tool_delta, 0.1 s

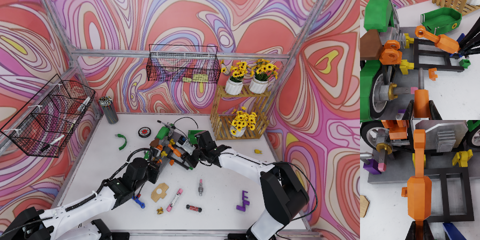R 35 712 428, -62 72 31, 50 6 86, 7. L -90 693 377, 43 51 75, 87 1 -50, 15. Camera 818, 2 72 70, 100 -2 0

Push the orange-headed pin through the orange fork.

R497493506499497496493 L508479494500501500485
